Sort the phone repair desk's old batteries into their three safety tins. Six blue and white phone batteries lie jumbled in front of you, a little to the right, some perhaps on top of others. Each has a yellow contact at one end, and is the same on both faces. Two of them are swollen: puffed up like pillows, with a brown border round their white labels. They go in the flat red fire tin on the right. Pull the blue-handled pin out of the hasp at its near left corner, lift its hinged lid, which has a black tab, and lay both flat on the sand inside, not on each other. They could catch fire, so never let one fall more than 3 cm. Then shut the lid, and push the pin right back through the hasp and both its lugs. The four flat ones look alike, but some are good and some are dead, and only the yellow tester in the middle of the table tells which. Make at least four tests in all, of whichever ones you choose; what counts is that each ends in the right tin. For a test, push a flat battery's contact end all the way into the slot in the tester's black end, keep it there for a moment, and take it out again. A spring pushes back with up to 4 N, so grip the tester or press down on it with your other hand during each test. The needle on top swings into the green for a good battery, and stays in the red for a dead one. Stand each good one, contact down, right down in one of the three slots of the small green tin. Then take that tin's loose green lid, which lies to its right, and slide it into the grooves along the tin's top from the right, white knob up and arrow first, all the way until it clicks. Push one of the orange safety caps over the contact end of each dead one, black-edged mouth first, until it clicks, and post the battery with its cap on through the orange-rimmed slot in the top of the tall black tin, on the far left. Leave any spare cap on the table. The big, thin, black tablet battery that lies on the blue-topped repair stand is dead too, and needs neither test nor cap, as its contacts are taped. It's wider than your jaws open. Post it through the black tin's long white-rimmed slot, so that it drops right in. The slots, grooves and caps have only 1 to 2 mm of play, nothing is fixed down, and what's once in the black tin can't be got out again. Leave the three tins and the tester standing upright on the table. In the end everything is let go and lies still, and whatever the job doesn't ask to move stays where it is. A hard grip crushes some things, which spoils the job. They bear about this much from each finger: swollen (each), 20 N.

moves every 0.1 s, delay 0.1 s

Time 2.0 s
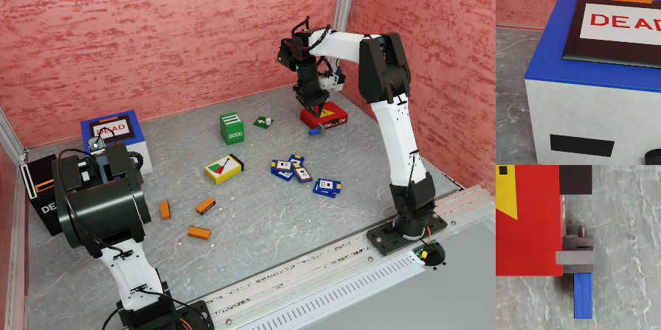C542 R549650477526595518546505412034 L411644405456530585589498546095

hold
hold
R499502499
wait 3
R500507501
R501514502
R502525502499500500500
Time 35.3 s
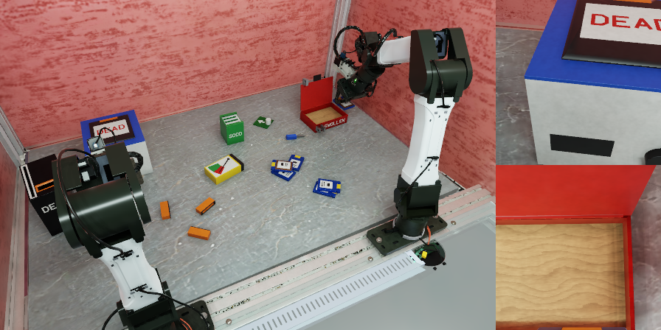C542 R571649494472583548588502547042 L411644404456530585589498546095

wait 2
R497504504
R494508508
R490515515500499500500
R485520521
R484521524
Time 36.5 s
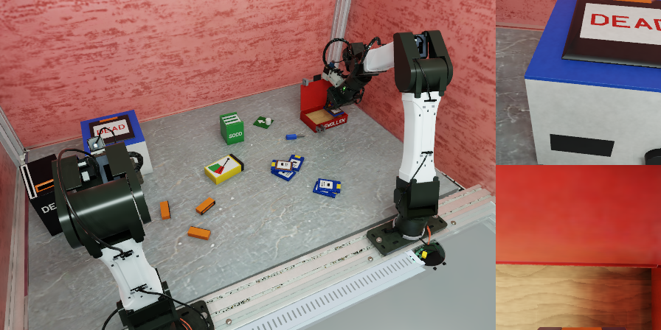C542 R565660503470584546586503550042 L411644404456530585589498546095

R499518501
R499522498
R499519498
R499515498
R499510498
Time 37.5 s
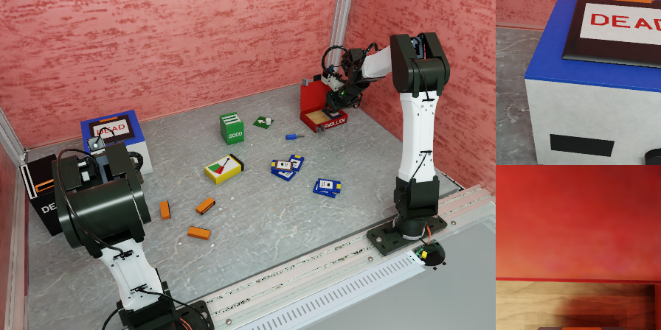C542 R565665504470583548587502550042 L411644404456530585589498546095

R499507497
R499505498
R500502499
R501502499
R501502499
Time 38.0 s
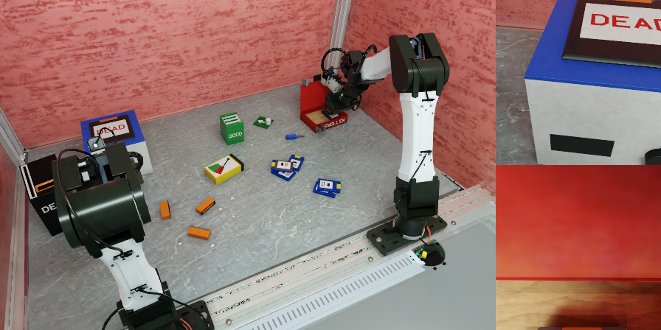C542 R565666503470582548587503549042 L411644404456530585589498546095

R501502498
R501502498
R501502498
R501501498
R501501498
R501501498
R501501498
R501501498
R501501498
R501501498
R501501498
R501501498
R501501498
R501501498
R501501498499500499508
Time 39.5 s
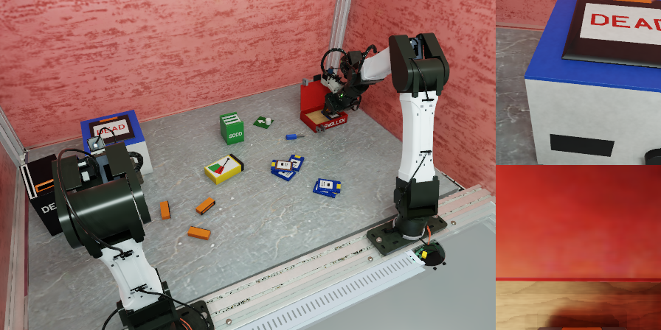C542 R565666504470582548587503549042 L411644405456530585589498546095

R501501498499500499508
R500500500499500500506
R499496505
R498496504
R498497502501500500500
R499494501500500500500
R499491498498500500500
R499483497
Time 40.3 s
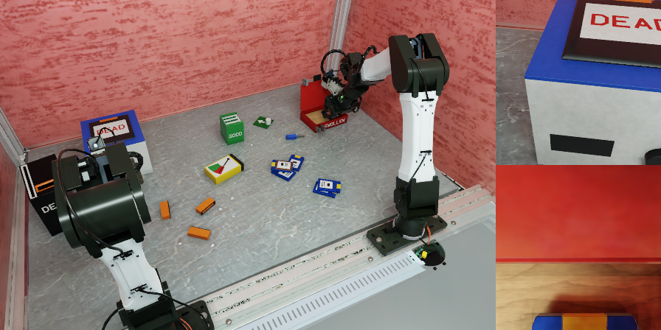C542 R565668501472584546588503548049 L411644405456530585589498546095

R499475497
R501462499
R503449502504500501500
R503444505508500502500
R502443508510500502500
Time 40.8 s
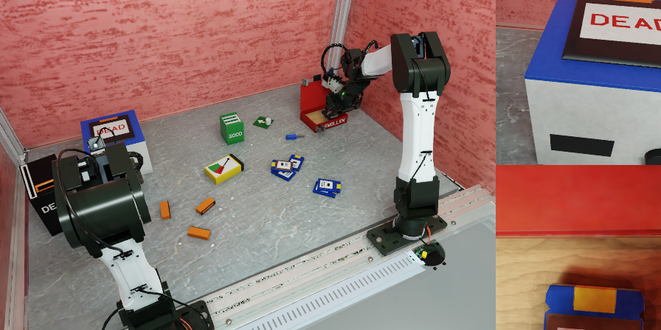C542 R566661499472587541588505548049 L411644405456530585589498546095

R500456508509499502500
R500468508507499502500
R500476507506499501500
R500477507506499501500
R500476508507499502500
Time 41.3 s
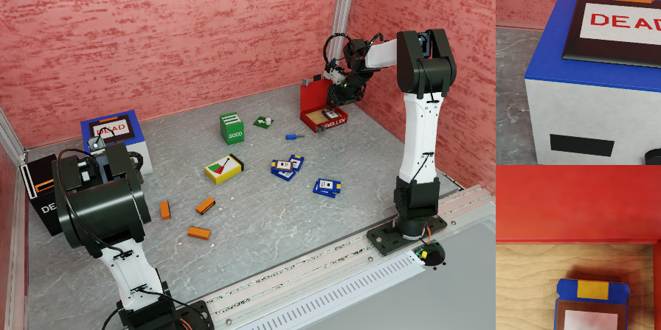C542 R566658498472586542588504548049 L411644405456530585589498546095

R500476509507499502500
R500477508507500502500
R500480508506500501500
R499488505504500501500
R499497503
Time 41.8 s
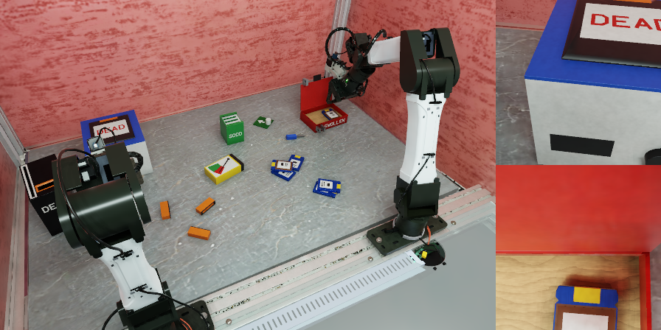C542 R566651500471583547587502549049 L411644405456530585589498546095

R500502501
R500504500
R500504500
R500504499
R500504499
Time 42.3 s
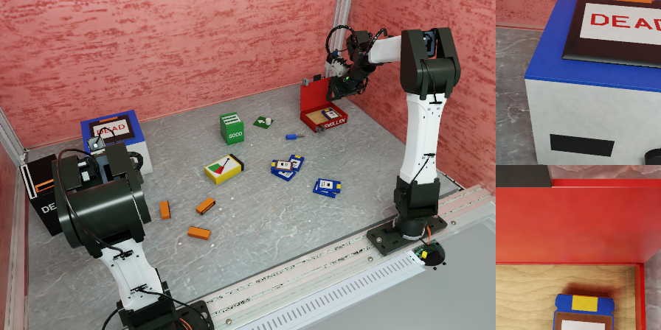C542 R566651501471582548587502549049 L411644405456530585589498546095

R500505498
R500505498
R500505498
R500505498
R500505498
R500504498
R500504498
R500503499
R500502499
hold
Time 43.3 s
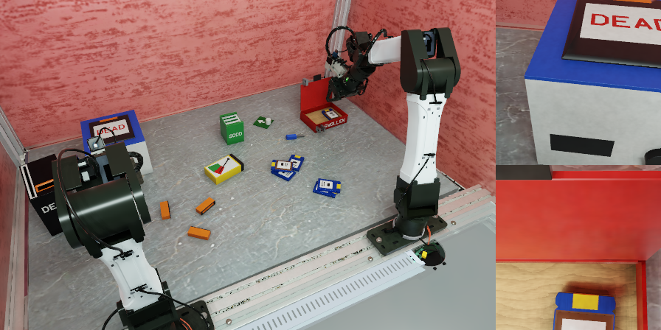C542 R566651501471583548587502549049 L411644405456530585589498546095

hold
R485499490501492501518
R470497479502484501518
R456494461503477502510
R444485449505472503500
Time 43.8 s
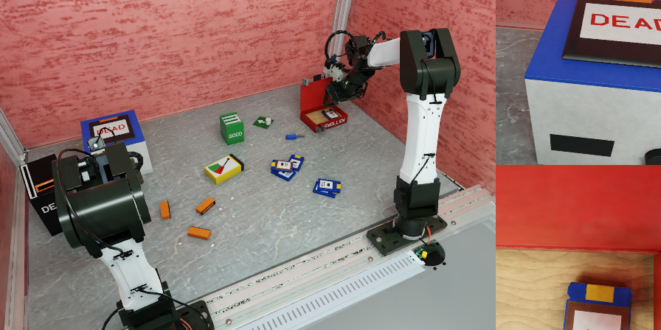C542 R559656492465584541581505559067 L411644405456530585589498546095

R442477443508470504500
R445476442509469505500
R452483438508470505500
R456488435507470505500
R461493431507469505500
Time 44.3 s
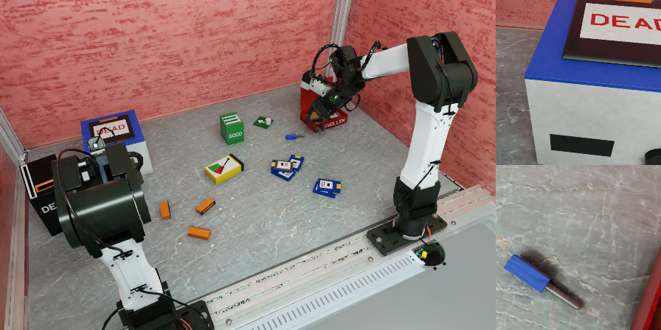C542 R542652468450581530556504582067 L411644405456530585589498546095

R464493430507469506500
R471496430506471506500
R476498431505473506500
R483499443504478505500
R487499455503483504500
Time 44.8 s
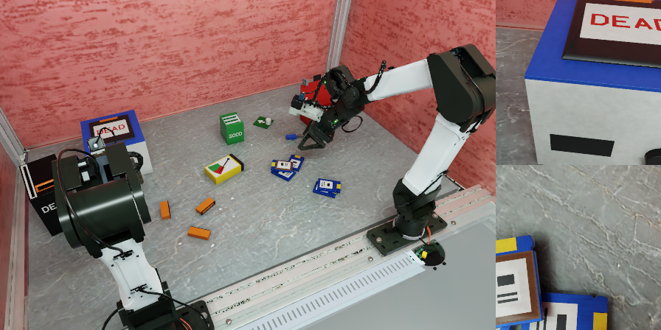C542 R533654439439578513525503597067 L411644405456530585589498546095

R491496476503489503500
R494495488503493503500
R495494496502496503500
R496494497502497502500
R497494497502497502500
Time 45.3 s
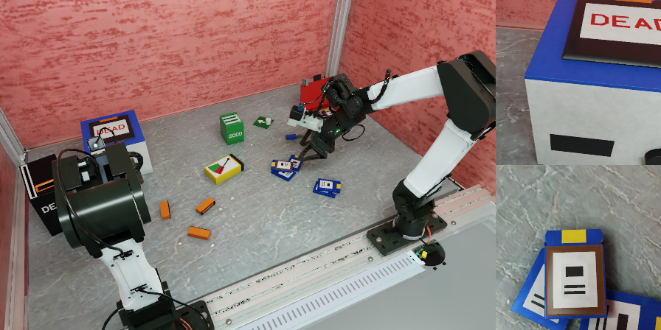C542 R532655433437577510518502598067 L411644405456530585589498546095

R497494497501498502500
R497495497
R498497497
R498499498
hold
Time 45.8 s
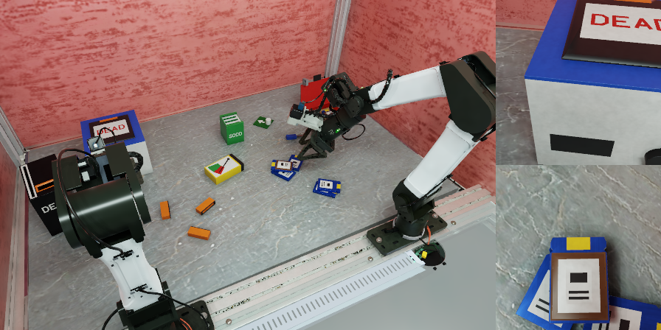C542 R531653433435576509516501599067 L411644405456530585589498546095

hold
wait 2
R494504501
R488508503
R476516506
R469525510499501499500
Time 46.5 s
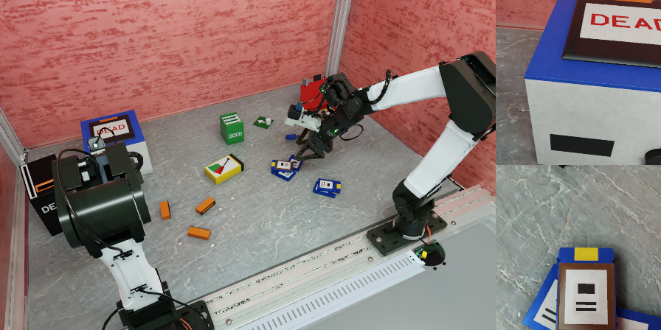C542 R527654431434575508513501599067 L411644405456530585589498546095

R471527512
R475521516501504500500
R483513518503505501500
R489512517504504501500
R493513515503504501500
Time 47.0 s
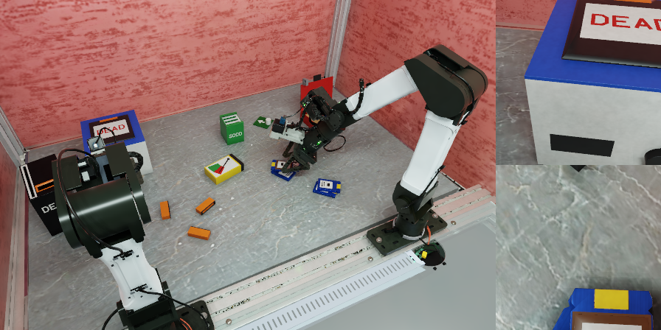C542 R520664432435576504511504599067 L411644405456530585589498546095

R495516512502504500500
R498516509501503499500
R500515506500503498500
R501511505500503498500
R502509504500503498500
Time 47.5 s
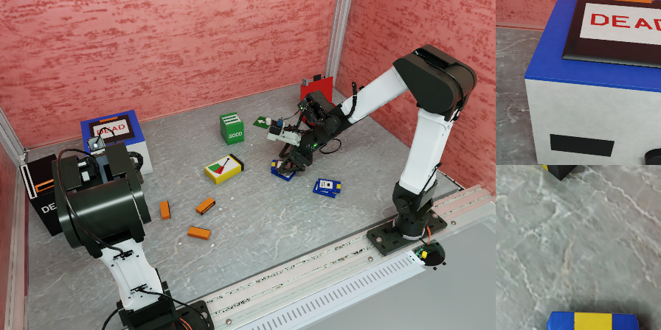C542 R518667434434575507512502599067 L411644405456530585589498546095

R502509504500503498500
R503510503499503497500
R503510503499503497500
R503509502499503497500
R502505502
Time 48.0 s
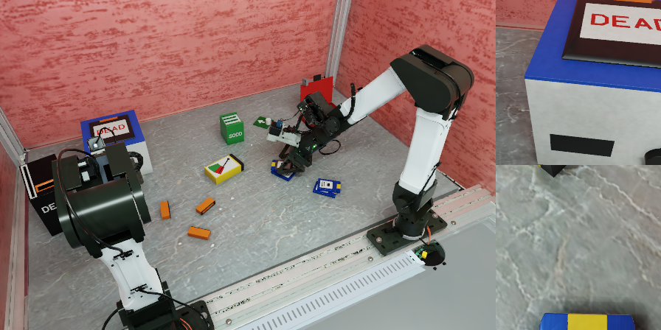C542 R518669434435576507514502599067 L411644405456530585589498546095

R501502501
hold
hold
hold
hold
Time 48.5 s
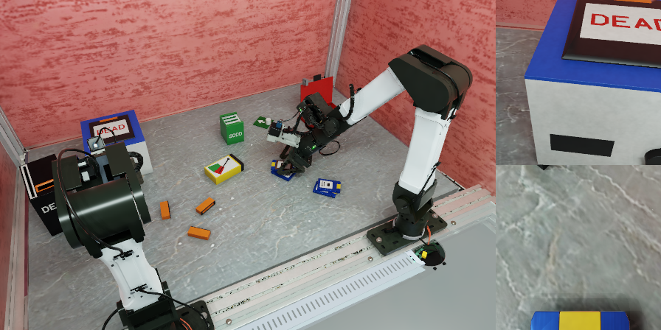C542 R518669435436576508515502599067 L411644405456530585589498546095

R500500499500499500495
R500500499500499501495
R500500500500499501495
R500500500500499500495
R499499500500499501495
R499498500500500501495
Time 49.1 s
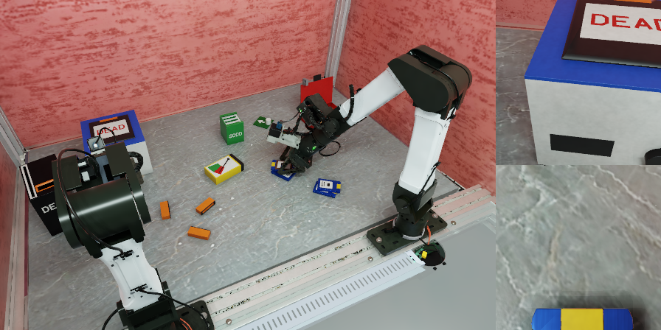C542 R518670435436576508515502599058 L411644405456530585589498546095

R499498500500500501495
R499498500500500501495
R499498500500500501495
R499498500500500501495
R500499500500500500495
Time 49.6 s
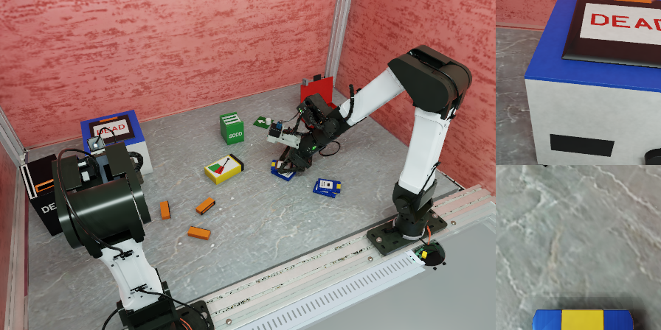C542 R518669435436576508515502599049 L411644405456530585589498546095

R500499500500500500495
R500499501500500500495
R500499501500500500495
R500499500500500500495
hold
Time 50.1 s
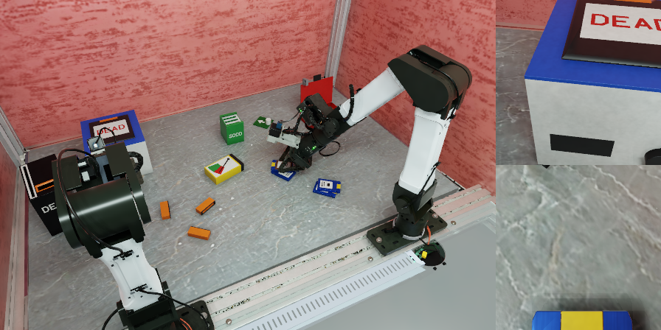C542 R518669435436576508515502599042 L411644405456530585589498546095

hold
hold
R500499501500500500508
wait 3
R498493502501500501500
R496486504502500502500
R495475506503500503500
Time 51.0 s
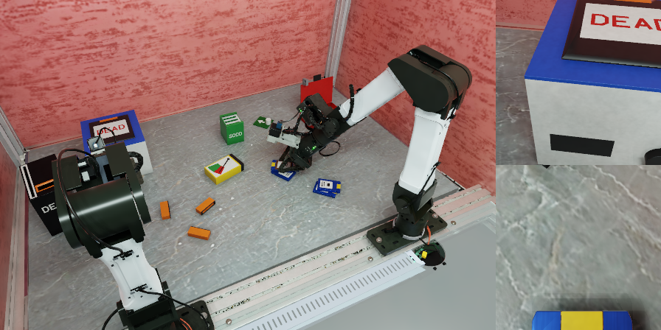C542 R518669434436576508515502599042 L411644405456530585589498546095

R493464508505500504500
R499461516504503503500
R506465522503507502500
R523478538499517499500
R538488553496527497500
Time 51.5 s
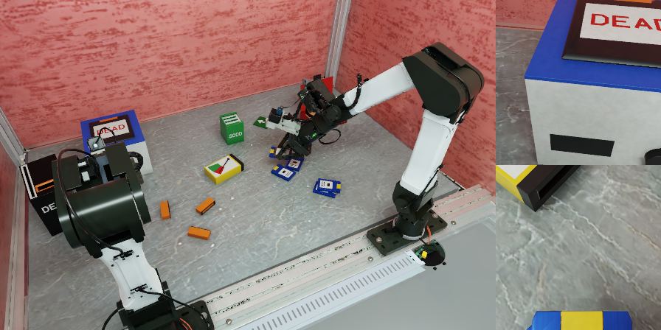C542 R518658440434574513519500598042 L411644405456530585589498546095

R548490565496535496500
R552491571497540497500
R557494568497541497500
R562496566497543498500
R565494560498541499500
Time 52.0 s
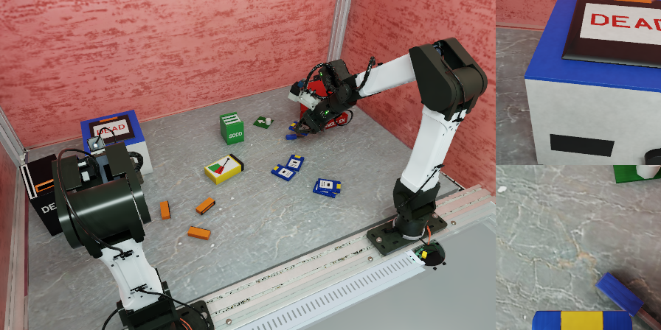C542 R538654467448576538562503579042 L411644405456530585589498546095

R565491557500539499500
R554491545501530499500
R543493535501523499500
R525497521501514499500
R514500512500508499500
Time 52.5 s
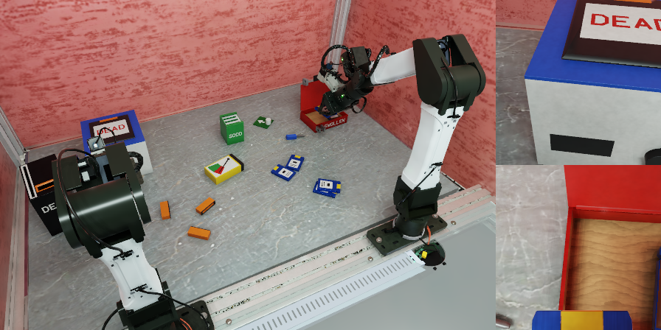C542 R557650484464576554585503552042 L411644405456530585589498546095

R507501508500505499500
R505500507501504499500
R505499508501504499500
R505499508502504498500
R504499508502503499500
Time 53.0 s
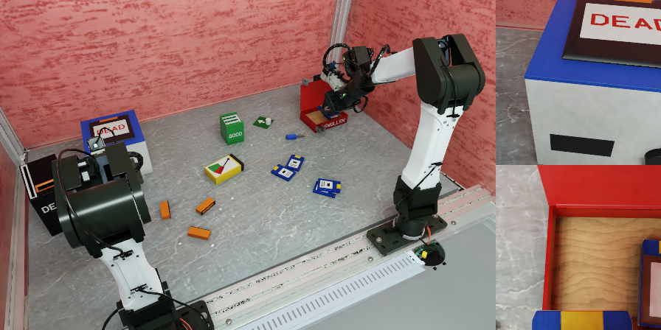C542 R558651484465576554586504550042 L411644405456530585589498546095

R504499505
R502498504
R501497504
R499497503
R499498502
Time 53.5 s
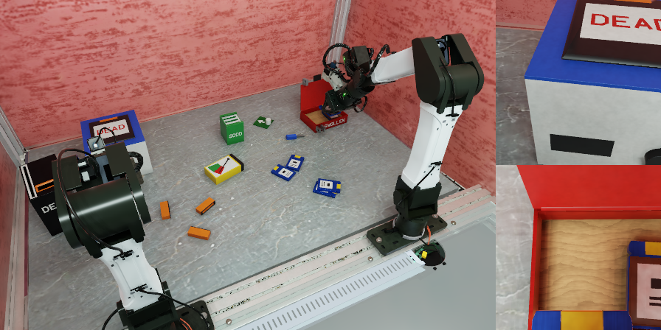C542 R559651485467576556587502548042 L411644405456530585589498546095

hold
hold
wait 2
R496503503
R493507508
R489513516
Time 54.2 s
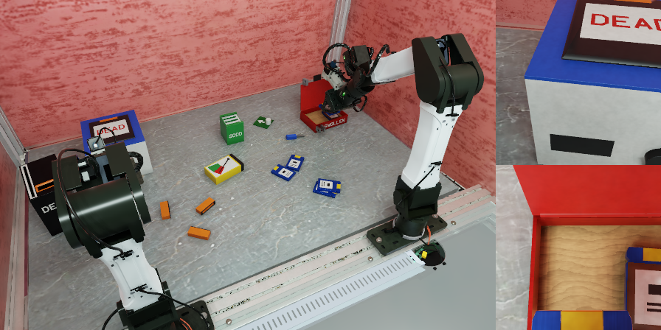C542 R559651487467576556588502548042 L411644405456530585589498546095

R488518523
R487520524
R485519523
R488516513
R492514506
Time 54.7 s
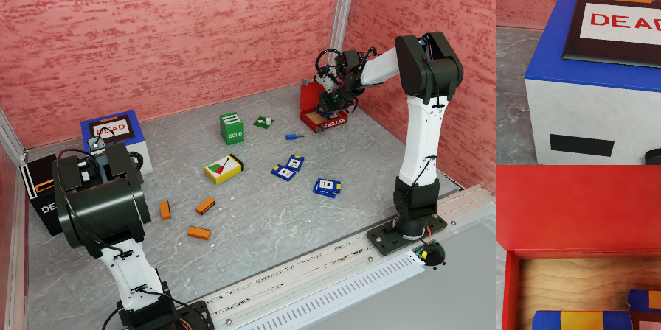C542 R556660496467577556588503548042 L411644405456530585589498546095

R495513501
R495515499
R496520495
R497524492
R498522491497499498500
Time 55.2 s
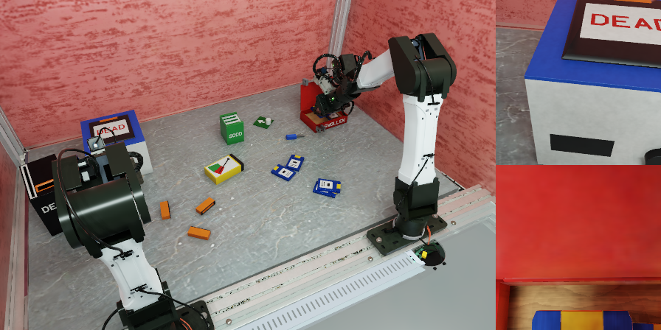C542 R555662498467574558588502547042 L411644405456530585589498546095

R497519492498499498500
R497514492
R497512491
R497511490497499499500
R497511490497499499500
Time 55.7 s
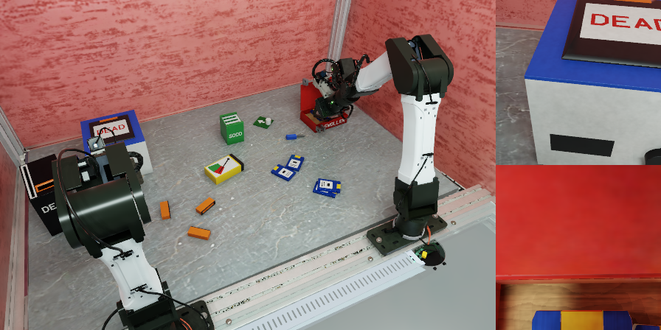C542 R555664498467574559588501547042 L411644405456530585589498546095

R497511490497499499500
R497512490497499499500
R497510491497499499500
R499507494
R500503498
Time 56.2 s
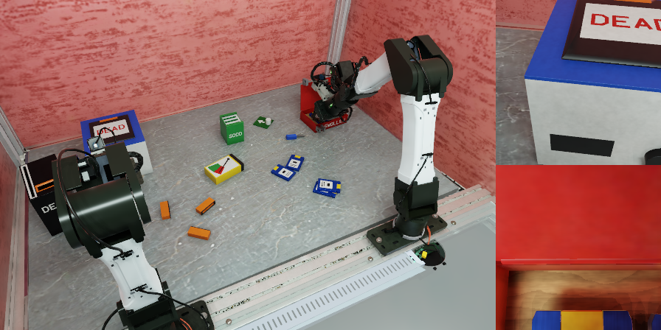C542 R554667496467576557588502548042 L411644405456530585589498546095

R501502499
hold
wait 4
R500500499500500500514
R500500499500500500508
hold
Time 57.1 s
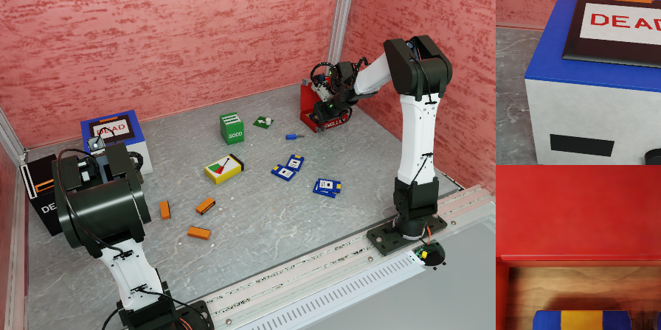C542 R554667496468576557588501548053 L411644405456530585589498546095

hold
R500502498499500500500
R500502496498500500500
R501499495497500500500
R501496493496500499500
R501488493496499499500
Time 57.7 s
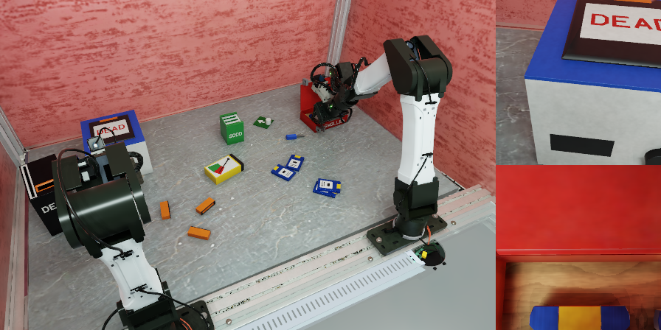C542 R555668496468577556588502547050 L411644405456530585589498546095

R501479493496499499500
R502466493498499500500
R502452495501499501500
R502447500505499502500
R501447505508499503500
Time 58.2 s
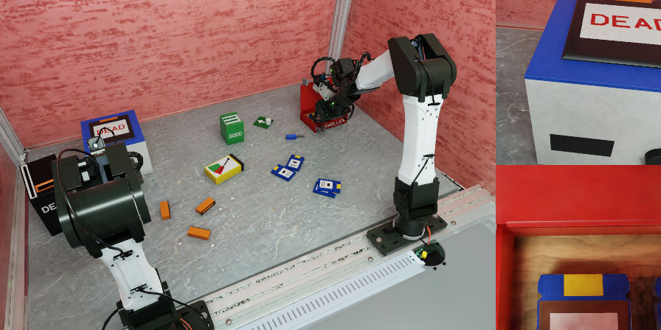C542 R556662492470580552588503547050 L411644405456530585589498546095

R500461505506499502500
R499473504504499502500
R499479504503499502500
R500480504504499502500
R499479505504499502500
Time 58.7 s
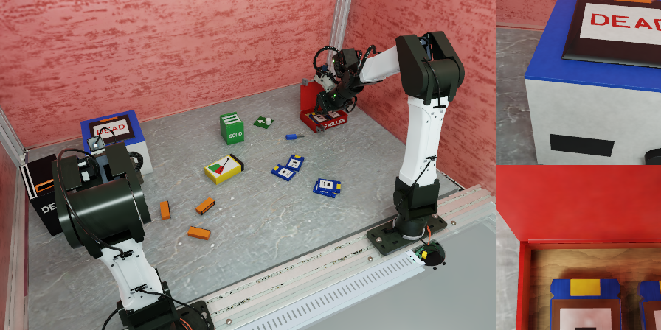C542 R555657492469579553588503548050 L411644405456530585589498546095

R499479505505499502500
R499479506505499501500
R500483505504500501500
R501490504
hold
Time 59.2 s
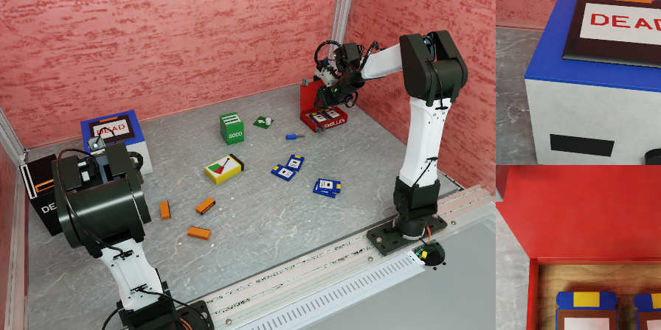C542 R555651494467575557588502548050 L411644405456530585589498546095

R502504499
R501504498
R500504499
R500503499
R500503499
R500503499
R500503499
R500503499
R500503499
R500503499
R500503499
R500503499
R500503499
R500503499
R500503499
R494510482490514502518 L516503507494512503489
R488517465480529505518 L532505513488523505489
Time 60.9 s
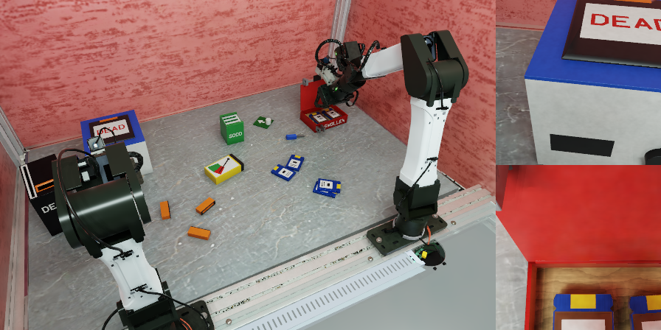C542 R555652494468576556589503546057 L412644405457531585589499545090

R473518446476537505510 L550493524487536510494
R461513435476539504500 L562476533490544513500
R463505429481541501500 L574473535491551513500
R470498428485544498500 L581481531489555512500
R481490429493547495500 L585500521487556509500
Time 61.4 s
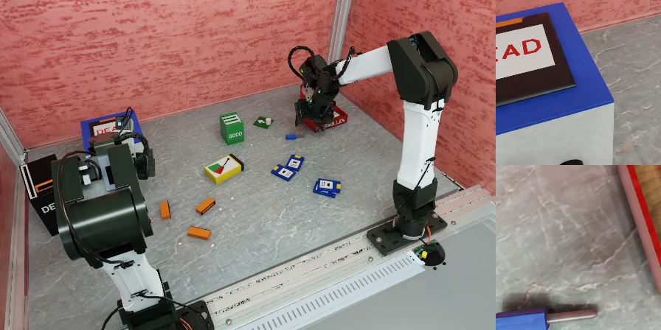C542 R537660468485591539599512510067 L430636416496537593599515498084

R488485429500549492500 L587514513485557506500
R491482428507543491500 L582532506482553501500
R491479428513537491500 L576540501481549497500
R491480439515526492500 L563543496482540494500
R490481451515517494500 L552545493483533492500
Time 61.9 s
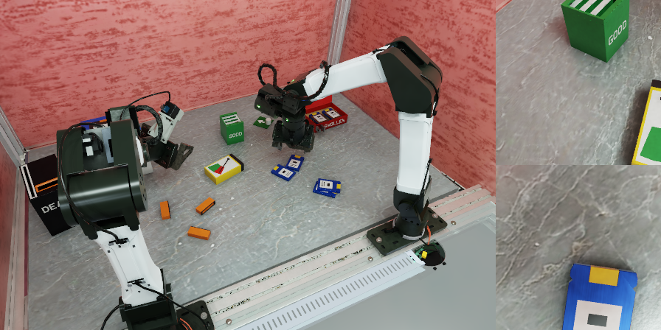C542 R526658437509591542596502474067 L456642423547552571578513439084

R499485476512512496500 L538536492487524492500
R507490493509510496500 L528526494490518493500
R513494504506509495500 L518511495495512495500
R511495506505506495500 L512502496498508496500
R508496505504504495500 L509499496499505497500
